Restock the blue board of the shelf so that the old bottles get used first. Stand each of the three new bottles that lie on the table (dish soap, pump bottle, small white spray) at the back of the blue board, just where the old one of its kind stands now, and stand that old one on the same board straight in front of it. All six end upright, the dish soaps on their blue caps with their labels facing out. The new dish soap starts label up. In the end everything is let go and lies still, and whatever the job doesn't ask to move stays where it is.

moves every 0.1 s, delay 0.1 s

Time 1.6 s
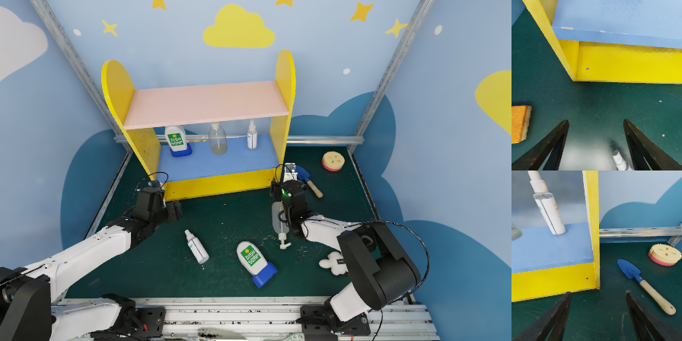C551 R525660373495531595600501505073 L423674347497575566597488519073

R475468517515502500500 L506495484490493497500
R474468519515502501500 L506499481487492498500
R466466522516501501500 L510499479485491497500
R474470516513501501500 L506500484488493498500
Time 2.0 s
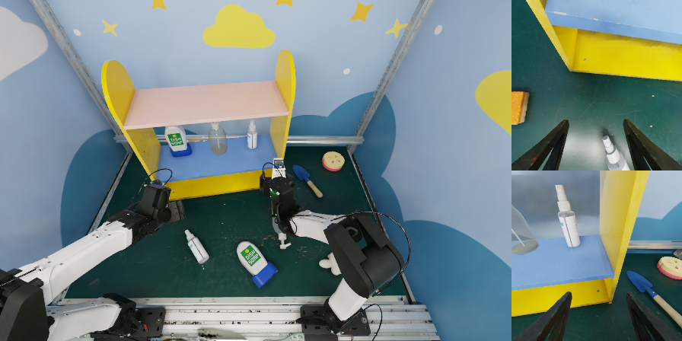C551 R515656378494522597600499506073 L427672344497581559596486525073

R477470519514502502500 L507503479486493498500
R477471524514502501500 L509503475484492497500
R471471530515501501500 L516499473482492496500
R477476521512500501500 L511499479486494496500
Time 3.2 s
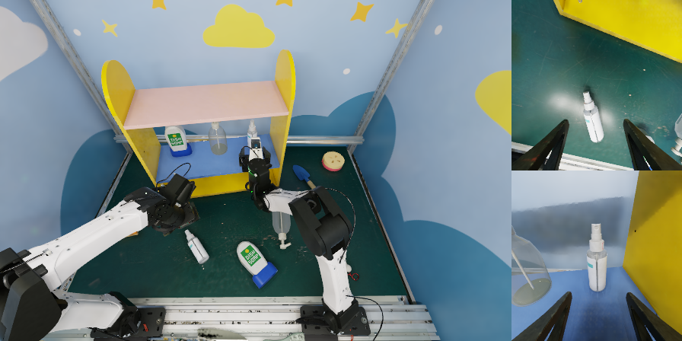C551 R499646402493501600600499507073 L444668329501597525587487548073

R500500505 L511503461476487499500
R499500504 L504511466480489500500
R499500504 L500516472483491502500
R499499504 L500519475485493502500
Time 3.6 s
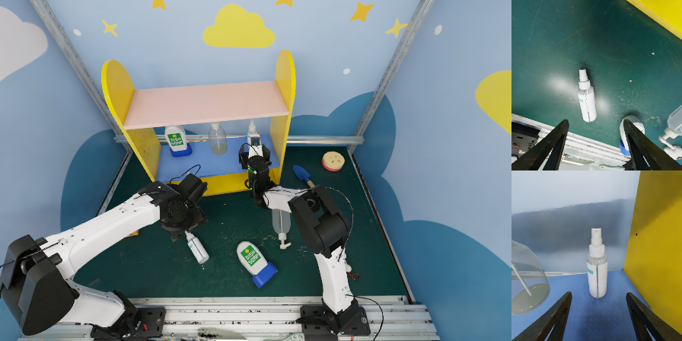C551 R499646403493501600600499507073 L449669323503599511581491558073

R500498503 L499519477487495503500
R500497502 L496517480489496503500
R501497502 L495515483492498502500
R500498501 L495515486493498502500
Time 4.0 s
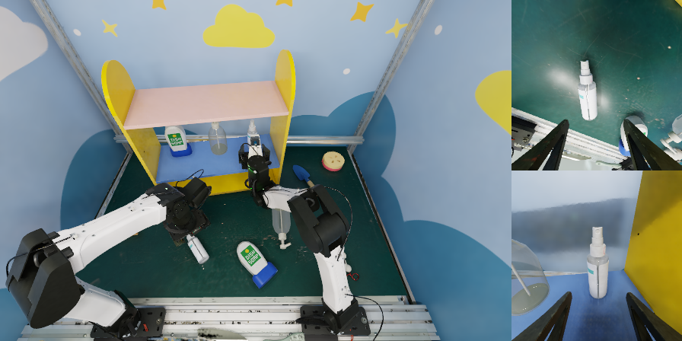C551 R499646403493501600600498507073 L450673321503600506579494561073

L494515487493499502500
L495514488494499502500
L495515488494499503500
L494513487494499503500
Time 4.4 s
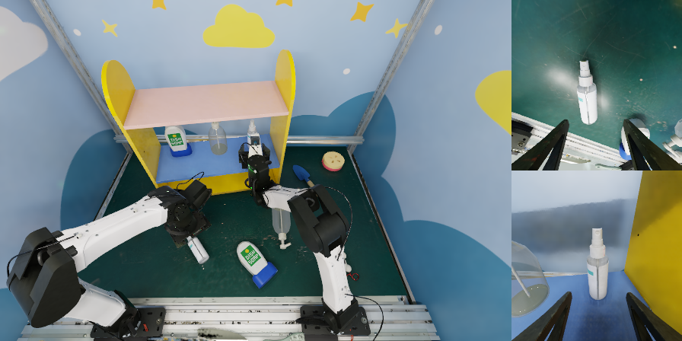C551 R499646404493501600600498507073 L450676321503600506579494561073

L494510487493499503500
L494507487493500503500
L494506487493500503500
L493506487493500503500
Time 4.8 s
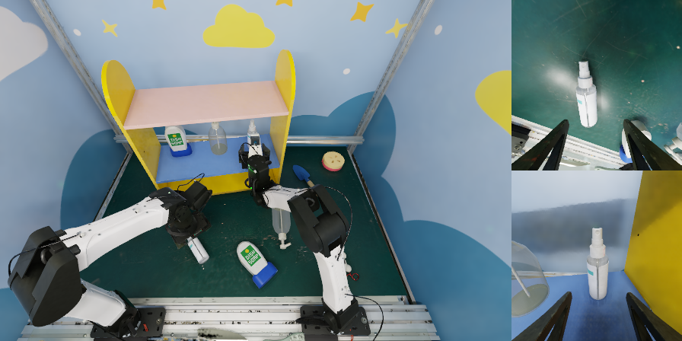C551 R499646404493501600600498507073 L450678321503600506579494562073

L493505487493500503500
L493505487494500503500
L494504489495500503500
L495502492496500502500
L498501496
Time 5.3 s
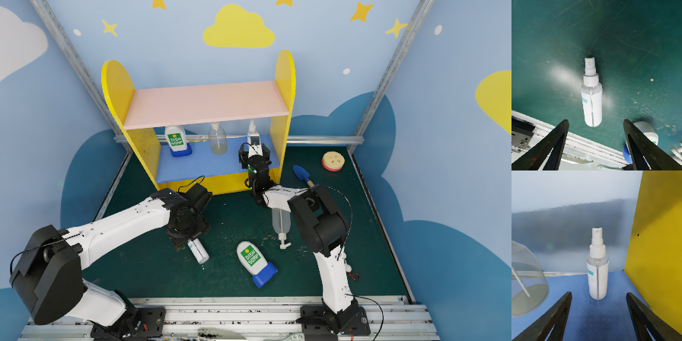C551 R499646404493501600600498507073 L449679318501600501579499562073

hold
hold
hold
hold
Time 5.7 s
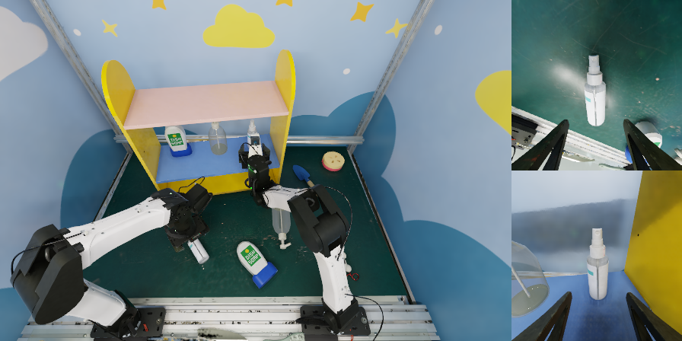C551 R499646404493501600600498507073 L448679317500600500579500562073

R500501511 L500507500
R499502522499499500500 L499515499
R499502533 L499525499
R500504537 L500530501
R500506531497500498500 L503528505
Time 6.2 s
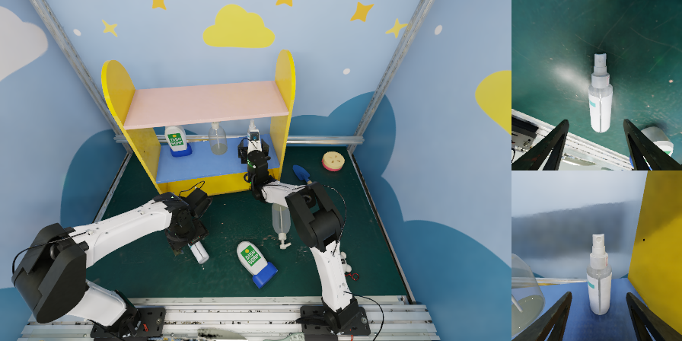C551 R498644411493498600600500507073 L447684315498600498579503562073

R499509523496500498500 L505523507503500498500
R497509513496499498500 L506518509504500498500
R497506509497499498500 L506515509504500498500
R499504505497499499500 L505512507504500498500
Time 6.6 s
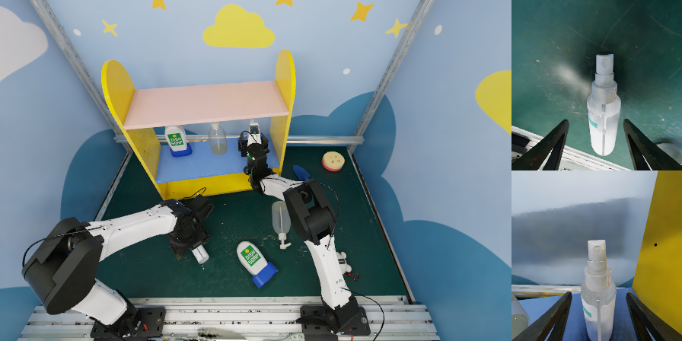C551 R497645418493498600600500507073 L447692315498600497579503562073

R501504503497500499500 L504510506503500498500
R502505502497500498500 L504507505503500498500
R502505502497500499500 L504504506503500498500
R502504502 L504502505
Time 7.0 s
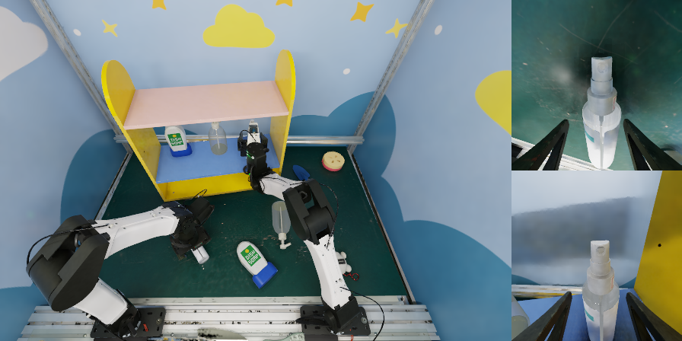C551 R497645418493498600600500507073 L447695316499600499579502562073

R502504502 L503501504
R501504502498500499460 L503501503
R501502501499500499460 L502501503
R500501500499500500460 L502501502
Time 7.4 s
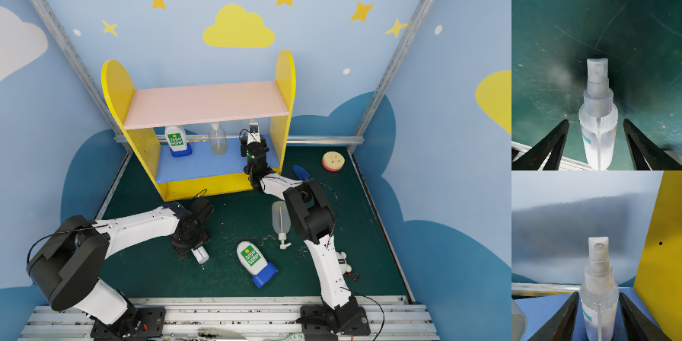C551 R497645419493500600600499507041 L448695317500600500579500562073

R500501500500500500460
R500501500500500500460 L501501500500500500460
R500501500500500500460 L500500500500500500460
R501492498 L500500500500500500460
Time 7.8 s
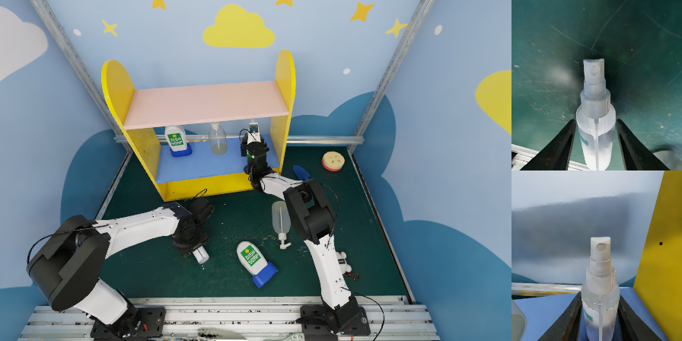C551 R497645419493500600600499507042 L448695317501600500579499562042

R501483497 L500500500500500500460
R500480487501501501490 L500500500500500500460
R499477478 L500500500500500500460
R501477465 L501491501
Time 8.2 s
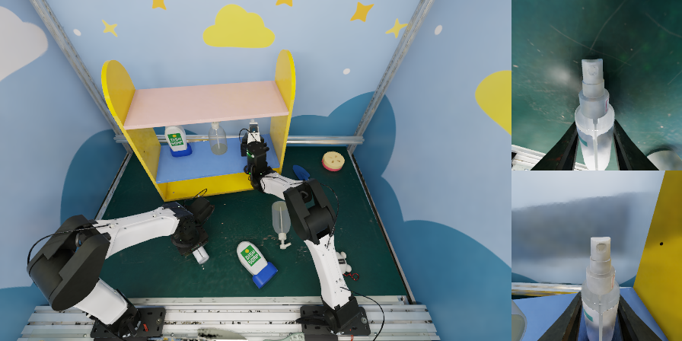C551 R498645418493501600600498507042 L448695317501600500579499562042

R503477456502501502490 L501481502501500499490
R505477452504502502490 L501472501
R509478453506502503490 L502463503
R516478454506503504490 L503453507506501500490
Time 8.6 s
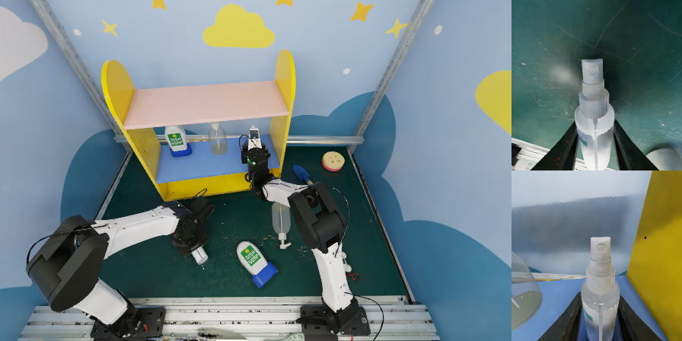C551 R499645406493504600600497507042 L448692317500600499579501562042

R522478455506503504490 L503447509509503502490
R520478465506503504490 L501456507509503503490
R523478467506502503490 L502463511512504504490
R527479467506500503490 L503469514515504504490
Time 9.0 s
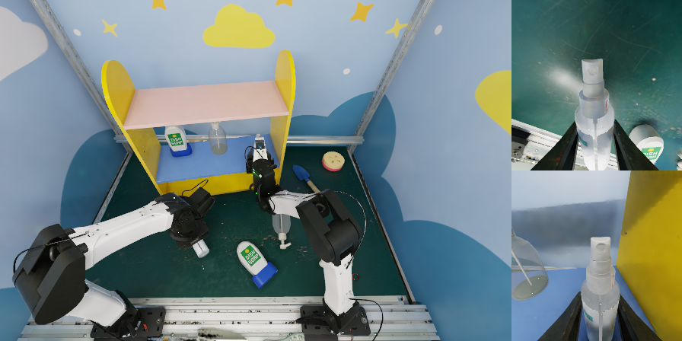C551 R504645395494504600600497506042 L450680319500600506581496559042

R530479465506500503490 L507470518517505504490
R534479467506499503490 L510468523520505502490
R537479470506499504490 L512467528522505502490
R537479470506499504490 L513468529523506501490
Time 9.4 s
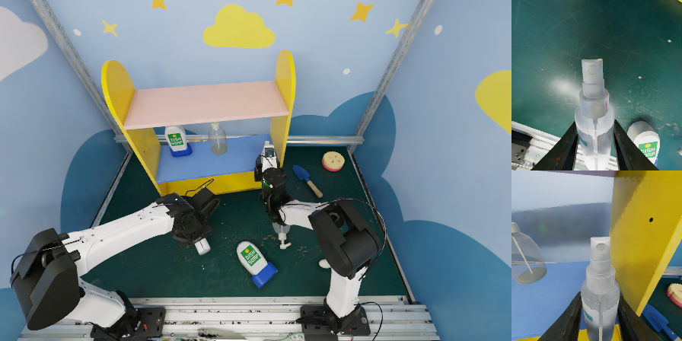C551 R514645386494505600600497506042 L453676321496598518585494553042

R540479477506499503490 L516469532524507502490
R540478484507498503490 L518471534524508502490
R540476489508498504490 L519471534524508502490
R537479500508498503490 L517474533524508503490
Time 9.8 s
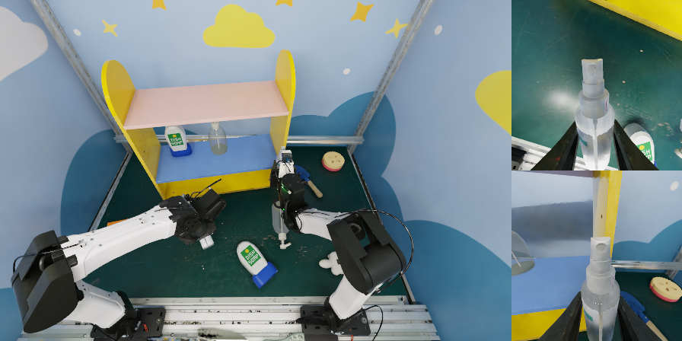C551 R529646382496507600600496504042 L457673326494594533589490545042

R532481508507497503490 L515477531523507504490
R529483515506496502490 L513479529523507505490
R525483523506496502490 L514478530523506505490
R519483531506495502490 L515477530524506505490
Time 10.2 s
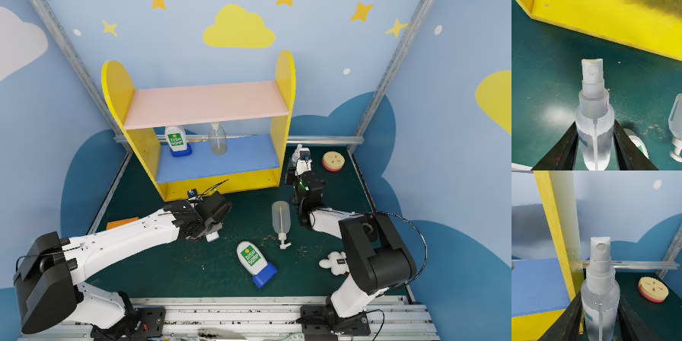C551 R542645386497506600600498503042 L462669331494587548593486535042

R514485533506495501490 L515478530523505505490
R510486530505495501490 L518474532526506505490
R507485527505496501490 L521472535528507506490
R502485516505497501490 L524468537531507506490
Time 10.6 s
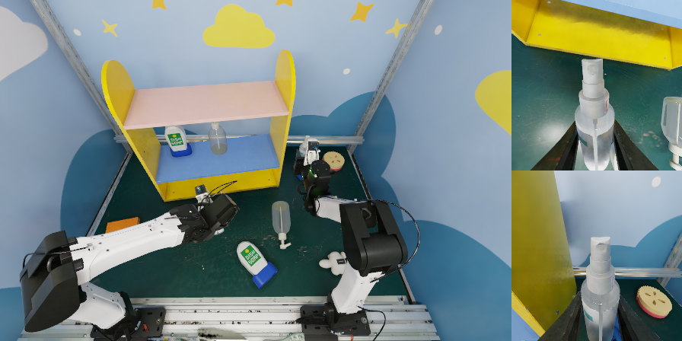C551 R548645397495505600600499505042 L467666337495577563596486525042

R498485507505498501490 L525465538532507506490
R497488500504498500490 L526461538533506506490
R497488499504499500490 L527458537534505506490
R498487499504499500490 L527457536533504506490
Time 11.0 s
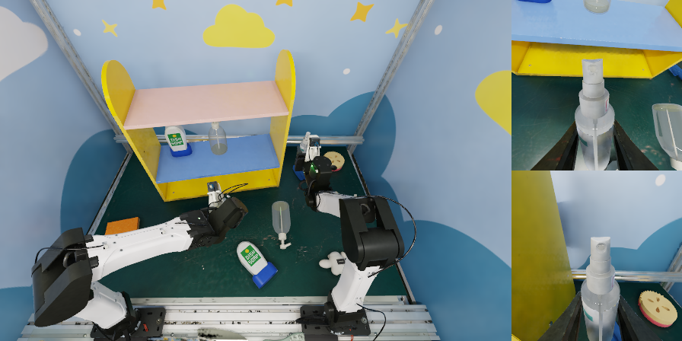C551 R548644399493505600600499507042 L475663345497560580599489512042

R498487499505500501490 L526456534532503505490
R499487499505500501490 L526450533531501503490
R499487500505500500490 L527444533531500501490
R499488500504500500490 L520449525525499498490
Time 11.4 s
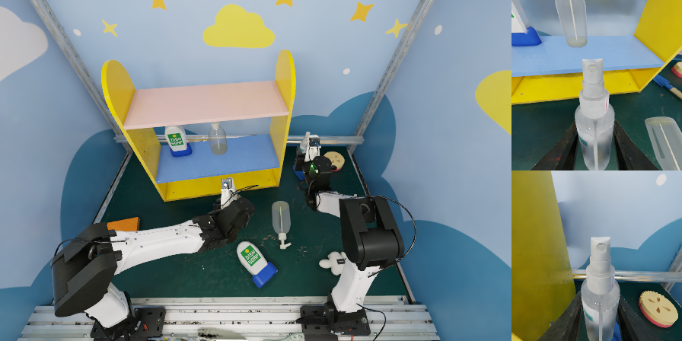C551 R548644399493504600600499507042 L483658353499541591600496503042

R499489499504500500490 L514448528525497498490
R499491500 L511446531525496497490
R500493500 L517446534526499497490
R500495500 L523447533526502497490
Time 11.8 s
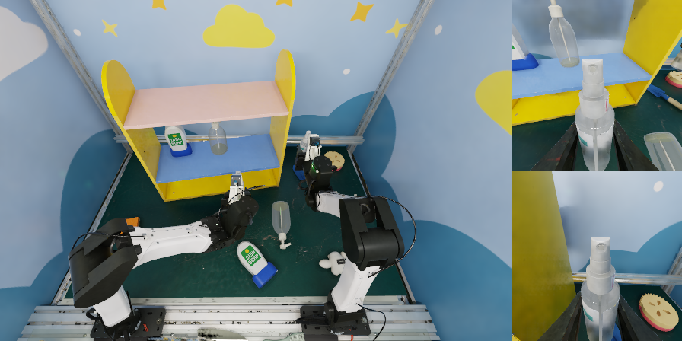C551 R548642399493501600600499507042 L489654358501527596600501499042

R501497499 L516450526521501496490
L513449526520501494490
L510449526519500493490
L509451528519500493490
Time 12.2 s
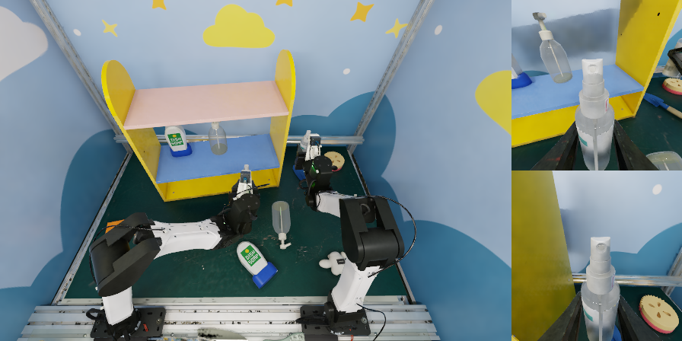C551 R548642400493501600600499507042 L494650365503515599600505496042

L507456525517500493490
L504459519514500493490
L503462516512500493490
L502464515510500492490
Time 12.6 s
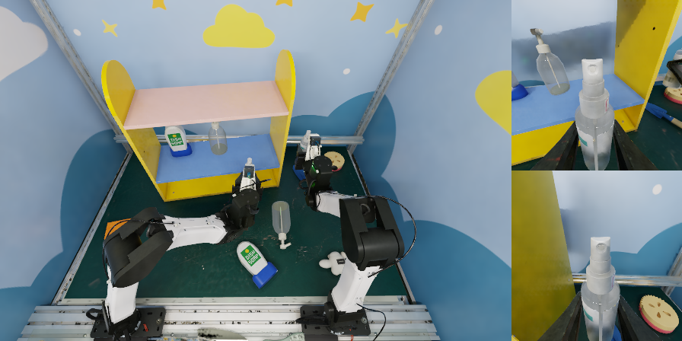C551 R548642400493501600600499507042 L496648370503508600600506496042

L502467516509500492490
L501470516508500492490
L501471516508500493490
L501472516508500493490
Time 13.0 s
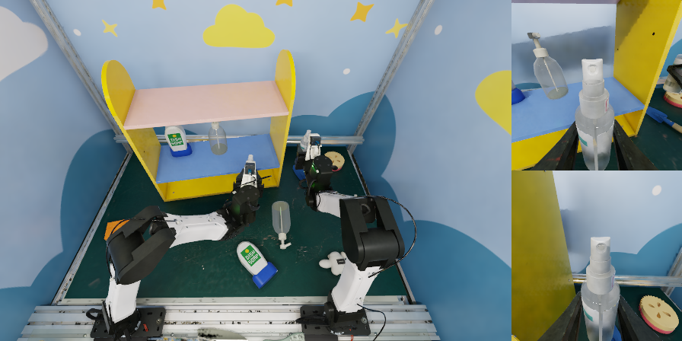C551 R548641399493500600600499507042 L496647373504507600600506496042

L501472513508500493490
R500502500 L500471510508500493490
R500502500 L499470508508499493490
R500502500 L499469507508499493490
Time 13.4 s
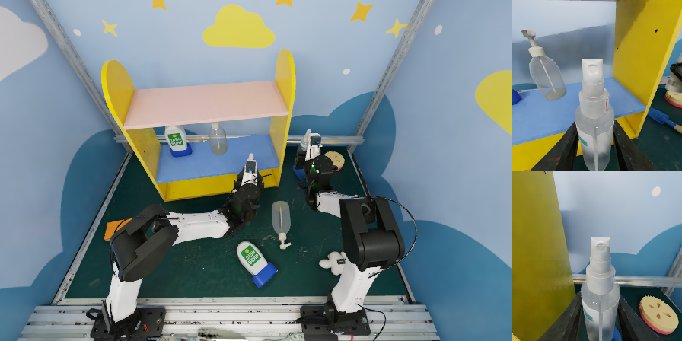C551 R548641399493500600600499507042 L497648374504508600600506495042

R500502500 L499469507508499493490
R500502500 L499469507508499493490
R500502500 L499472506507499493490
R500502500 L498479504505499494490
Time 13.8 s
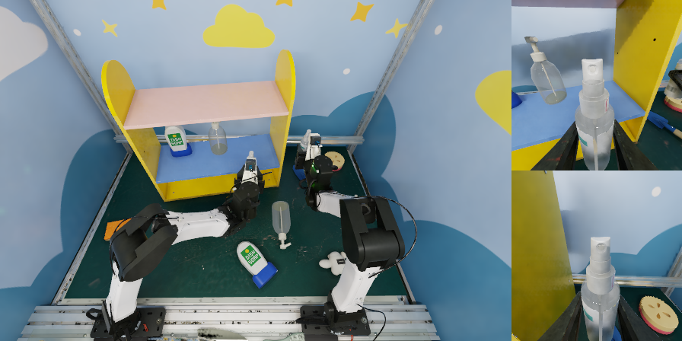C551 R548641399493500600600499507042 L497643376504504600600503496042

R500502500 L499487501503500496490
R500502500 L499493500
R500502500 L500495499
R500502500 L500497499
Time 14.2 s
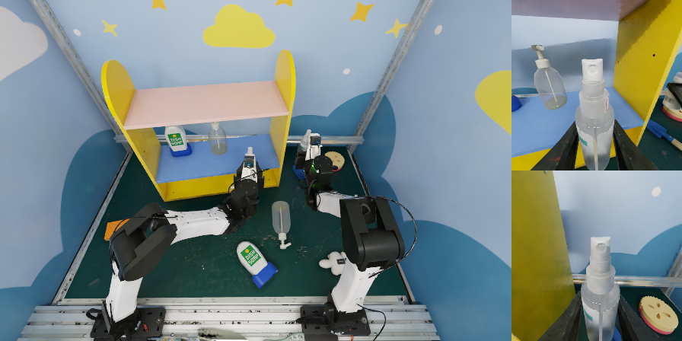C551 R548641399493500600600499507042 L497641376503501600600500497042

R500502500 L500497499
L500498499
R500502500 L500498499
R500502500 L500498499
R500502500 L500498499
L500498499
R500502500 L500498499
L499498499
L499498499
L499498500
L500499510
L500501521500501501490
L501501536
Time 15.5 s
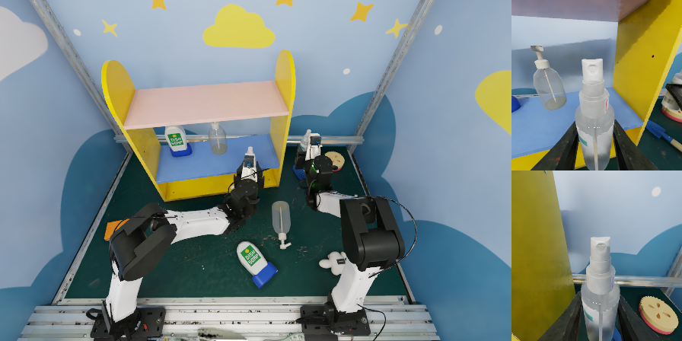C551 R548641399493500600600499507042 L497640377504501600600500496042

L502506545
L506520544497501504490
L508531544495501506490
L510534544495502507490
